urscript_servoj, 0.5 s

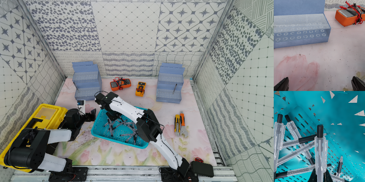R joints 53 140 133 -80 16 13, 329 52 75, 22 -15 -96, 60 -76 25, 9. L joints -6 85 20 39 0 -3, 371 264 77, 89 -11 -45, -9 -99 6, 93. Camera -115 -67 888, 63 0 -78, 0 -100 1
servoj([0.9327, 2.4506, 2.3134, -1.4038, 0.2812, 0.2355]) # right
rq_move(230) # right
servoj([-0.1121, 1.4764, 0.3527, 0.6840, 0.0055, -0.0442]) # left
rq_move(0) # left

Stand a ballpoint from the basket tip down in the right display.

servoj([0.9356, 2.4184, 2.4240, -1.5307, 0.2853, 0.2388]) # right
rq_move(255) # right
